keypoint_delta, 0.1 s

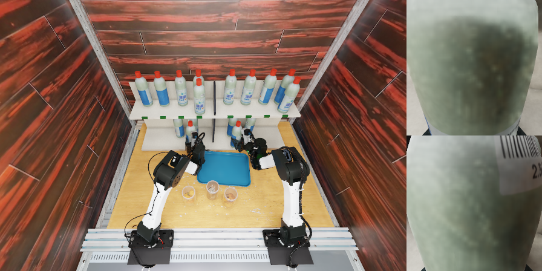R 197 804 637, -60 11 79, 80 5 60, 58. L -83 811 636, -32 8 94, 95 10 31, 58. Camera 902, -1 78 63, 100 1 0

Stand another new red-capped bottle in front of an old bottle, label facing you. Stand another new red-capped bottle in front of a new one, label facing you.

R501457464528478529518472503 L471461476513472498532485518
